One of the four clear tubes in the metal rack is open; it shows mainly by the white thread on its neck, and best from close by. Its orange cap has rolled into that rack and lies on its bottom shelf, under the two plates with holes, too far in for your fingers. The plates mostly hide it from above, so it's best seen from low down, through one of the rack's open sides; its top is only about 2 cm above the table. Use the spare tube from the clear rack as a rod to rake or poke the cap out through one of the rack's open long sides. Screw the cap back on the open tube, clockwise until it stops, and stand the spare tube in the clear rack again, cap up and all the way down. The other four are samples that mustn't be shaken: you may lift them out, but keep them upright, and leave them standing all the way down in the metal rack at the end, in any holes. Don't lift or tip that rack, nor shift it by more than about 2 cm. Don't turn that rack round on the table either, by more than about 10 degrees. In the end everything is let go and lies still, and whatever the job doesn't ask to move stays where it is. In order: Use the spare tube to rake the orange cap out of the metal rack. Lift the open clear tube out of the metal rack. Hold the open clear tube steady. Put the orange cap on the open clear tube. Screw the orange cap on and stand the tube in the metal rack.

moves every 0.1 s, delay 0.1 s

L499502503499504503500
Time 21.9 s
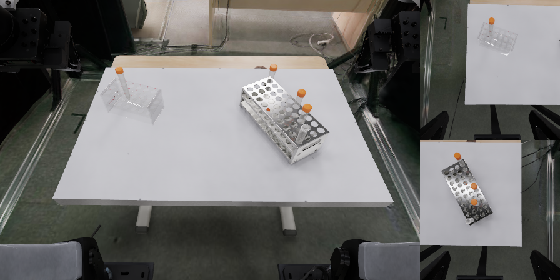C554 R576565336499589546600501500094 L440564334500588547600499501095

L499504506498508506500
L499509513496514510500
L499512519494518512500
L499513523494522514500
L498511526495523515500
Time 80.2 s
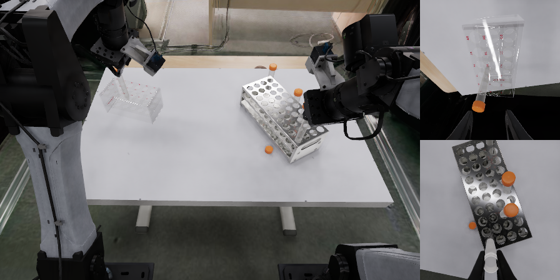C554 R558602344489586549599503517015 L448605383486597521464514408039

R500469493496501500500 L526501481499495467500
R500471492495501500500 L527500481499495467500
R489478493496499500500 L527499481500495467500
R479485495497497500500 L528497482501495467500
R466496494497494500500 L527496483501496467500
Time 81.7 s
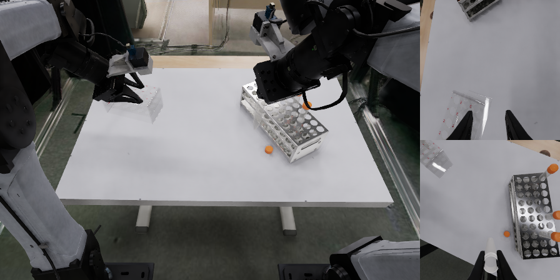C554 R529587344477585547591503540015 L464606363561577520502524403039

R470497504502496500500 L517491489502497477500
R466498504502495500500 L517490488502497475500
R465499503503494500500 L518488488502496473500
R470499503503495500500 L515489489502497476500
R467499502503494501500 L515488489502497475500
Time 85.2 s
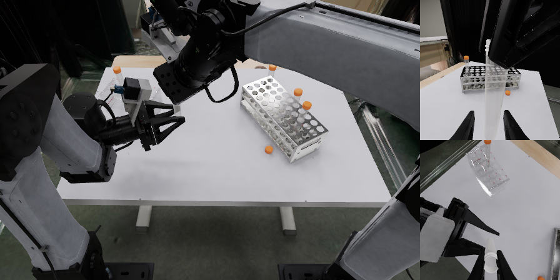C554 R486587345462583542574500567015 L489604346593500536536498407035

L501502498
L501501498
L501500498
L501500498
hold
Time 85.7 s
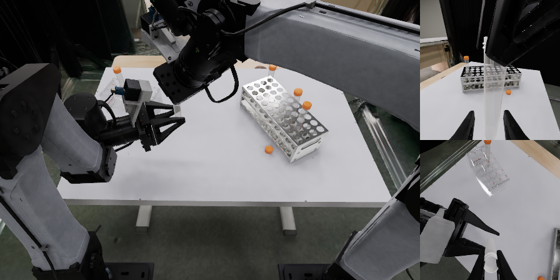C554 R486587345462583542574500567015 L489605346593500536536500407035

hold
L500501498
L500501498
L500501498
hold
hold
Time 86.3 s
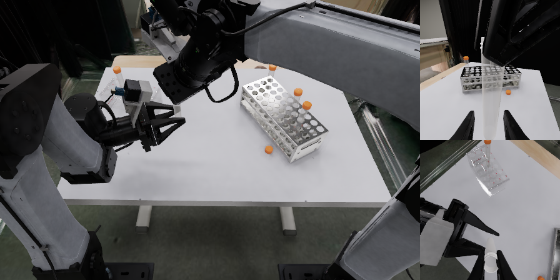C554 R486587345462583542574500567015 L489605345593500536536500407035

hold
hold
R500500500500500500490 L500500500499500499492
L500500500499500499492
L500500500499500500484
L500500500499500500484
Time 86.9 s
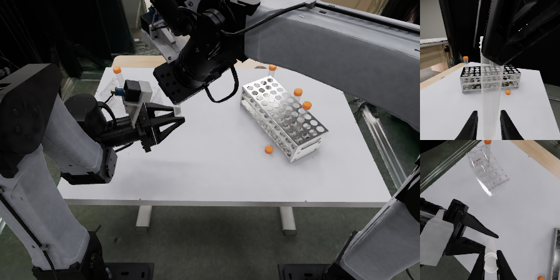C554 R486587345462583542574500567015 L489605345593500536536500407025

L500500500500500500486
L500500500500500500490
L500500500500500500490
L500500500499500500494
L500500500498500499495
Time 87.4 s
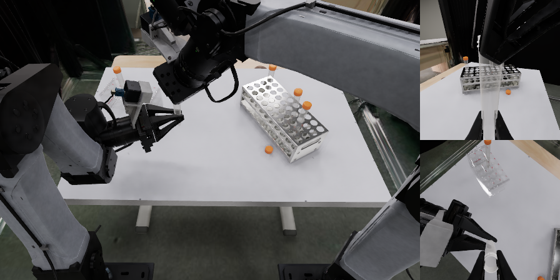C554 R486587345462582542574500567015 L489605345594500535535501406014

L500500500498500499495
hold
R500501500499500500520
R500501499499500500520
R500501499499500500515
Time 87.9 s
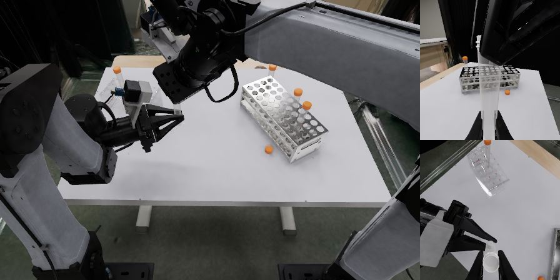C554 R486587345462582542574500567026 L489605345594500535535499406014

hold
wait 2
R503498498
R505495496499500498500
R510489491
R514483487500501500500
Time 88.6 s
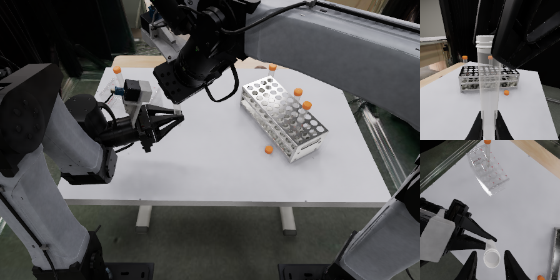C554 R486586345462583542574500567033 L489605345594499535535497406014

R522488483500505501500
R530490481502510502500
R534502485502517502500
R534513494502523502500
R530521503502527502500
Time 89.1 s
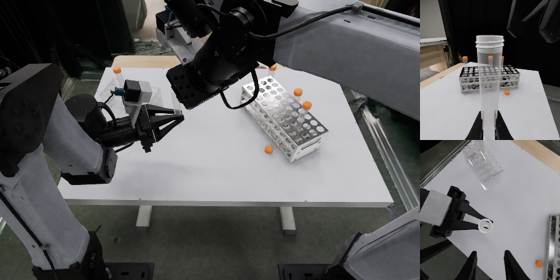C554 R494585339466583544579500561033 L489605345594499535535499406014

R529524507502529502500
R528522508503529503500
R529519507504530503500
R529518507505530504500
R530518507505530503500
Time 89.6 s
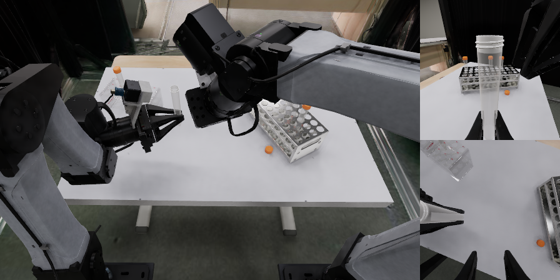C554 R504597339483585550594500533033 L489605345594499535535499406014

R530520507505530503500
R531520507505530503500
R532522507504530502500
R533523507504531501500
R534526507503531501500
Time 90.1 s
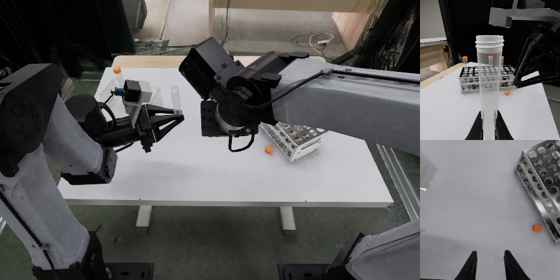C554 R513606340498584555600501502033 L489605345594499535535499406014

R536530507503531500500
R538532506502532499500
R538531506503531499500
R537530505503531499500
R539530504502531498500
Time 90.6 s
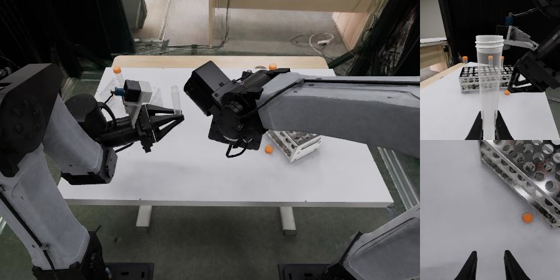C554 R522617341515584552595502469033 L489605345594499535535499406014

R538529503502530498500
R536527502502528497500
R532520500502523497500
R529517499502519497507
R527514498502517496507
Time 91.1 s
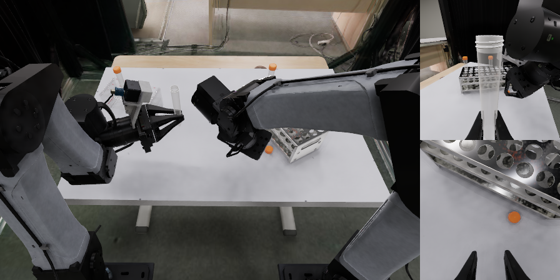C554 R530627343530584545581503442035 L489605345594499535535499406014

R526514498501515495500
R525514497500513495500
R524511497500511495500
R521506497501509495500
R520506497500507494500
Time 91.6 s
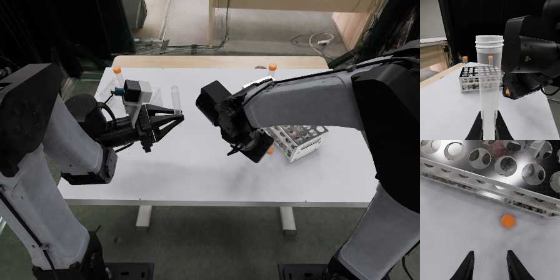C554 R534631344535584541572504431039 L489605345594499535535499406014

R521508496500507494500
R522509497499507493500
R521507497499506494500
R519505496499505494500
R517502496500504494500
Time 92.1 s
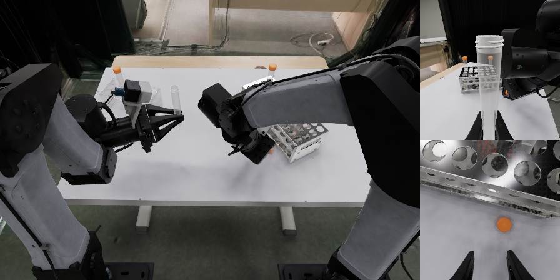C554 R536634344537584539569503428039 L489605345594499535535499406014

R516502496500503494500
R515502496500503494500
R515502496500503494500
R514502495499502495500
R511502495499501496500
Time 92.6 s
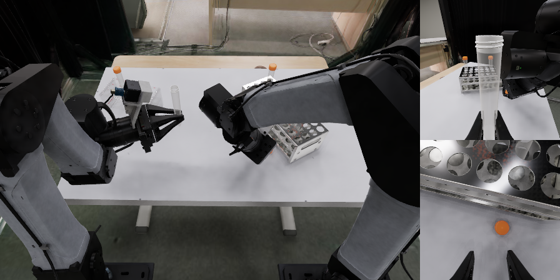C554 R538634344540583539567502426039 L489605345594499535535499406014

R507501496499501497500
R503500498
R501499499
hold
hold
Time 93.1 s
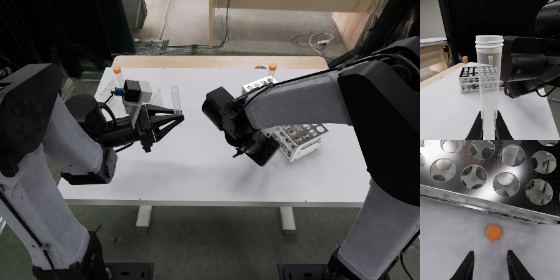C554 R540634343543582538567499425039 L489605345594499535535499406014

hold
hold
hold
R501501504500499501496
R503503508
R506506510501498501495
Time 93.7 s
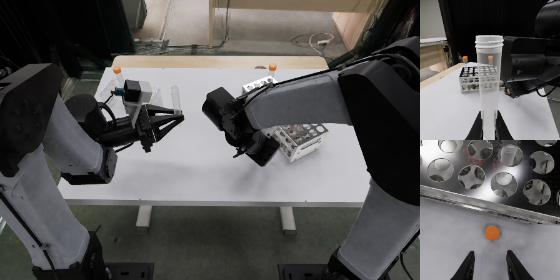C554 R541634343543582537566499425036 L489605345594499535535499406014

R507508511
R506508510501498502500
R504507508
R502508506
R501510504
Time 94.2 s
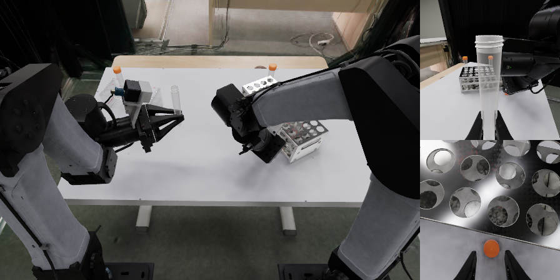C554 R544636346544582538566500424034 L489605345594499535535499406014

R501512502
R500510502
R499508501499499501500
R499507501
R498506501
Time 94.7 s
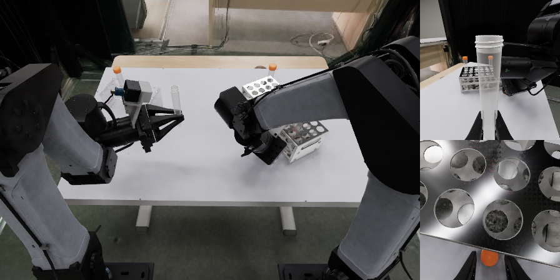C554 R546639346544582537566498425034 L489605345594499535535499406014

R498504502
R497503502
R498503502
R498503501
R497503502
R498503501
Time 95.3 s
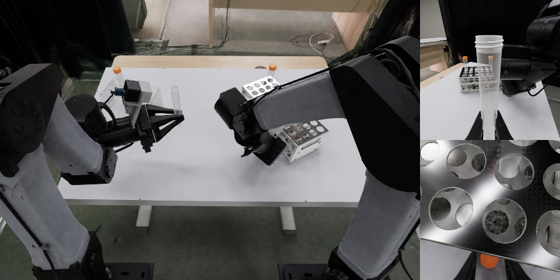C554 R546639346544582537566499425034 L489605345594499535535499406014

R498503500
R499502499
R499502498
hold
hold
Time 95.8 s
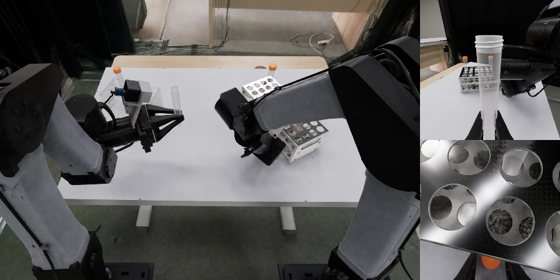C554 R545640346543582537566499425034 L489605345594499535535499406014

hold
hold
R500499500500500500492
R500499500500500500492
R500499500500500500484
R500499500500500500484
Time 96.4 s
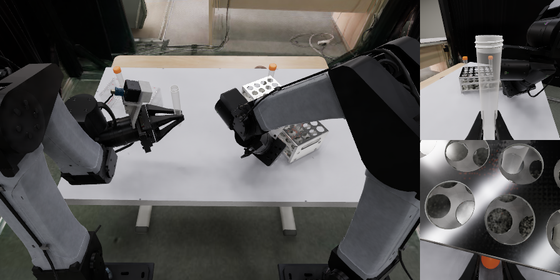C554 R545640346543583537566499425024 L489605345594499535535499406014

R500499500500500500486
R500499500500500500487
R500499500500500500492
R500499500500500500492
R500499500500500500492
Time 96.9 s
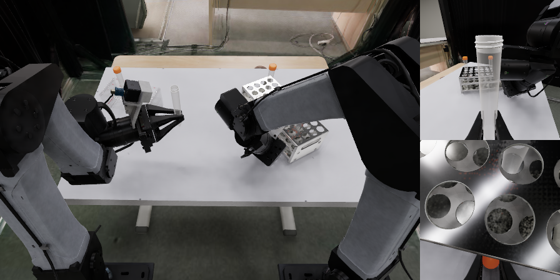C554 R545640346543583537566499425020 L489605345594499535535499406014

hold
R499493498499499499490
R499487495498499499490
R495477496498495499490
R491467498500491500490
R486463503502483501490
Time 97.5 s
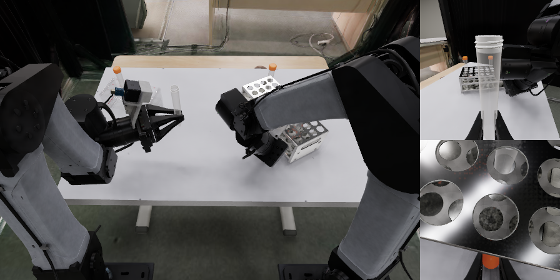C554 R546638345544583535567496426020 L489605345594499535535499406014

R482466504502476502490
R482473503501472501490
R483479501500470500490
R483481500501469500490
R482480502502469501490
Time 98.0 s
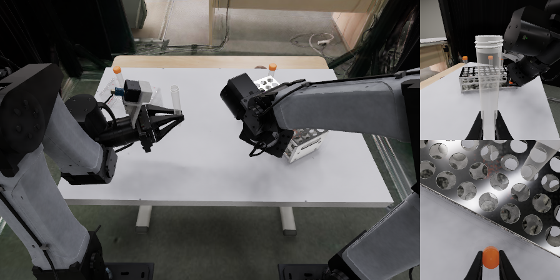C554 R542627344530584546586496450020 L489605345594499535535499406014

R481479503502469501490 L503501500500501500490
R481478504502469502490 L506501499500502501490
R482478504502470502490 L512502498500505501490
R484479503502470502490 L516501498501506501490
R484478503503470502490 L519500498502508500490
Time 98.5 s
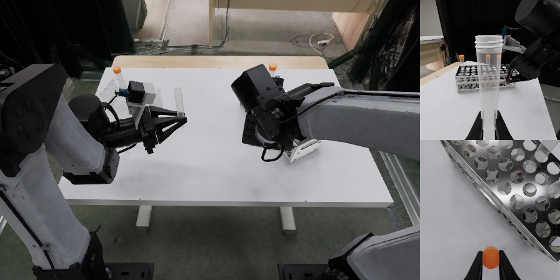C554 R538621343514585552598497480020 L492606344595500532532497405014

R483479502503469502490 L520501498502508500490
R482478501503469502490 L520501498502508500490
R482478501503469503490 L521498497503509500490
R482477501503469503490 L521498497503509500490
R482476500503469503490 L521500497502509500490
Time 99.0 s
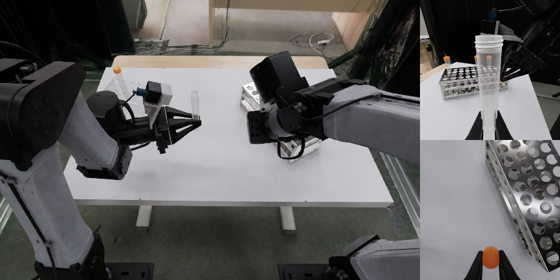C554 R535616343495585552599498513020 L500607343598500522522497402014

R481473501503468503490 L521501496501510501490
R480469502504468504490 L521501495501510501490
R481468502505468504490 L521501495502510500490
R481469500505468504490 L520502495501509500490
R481470498504468504490 L516502496501508500490
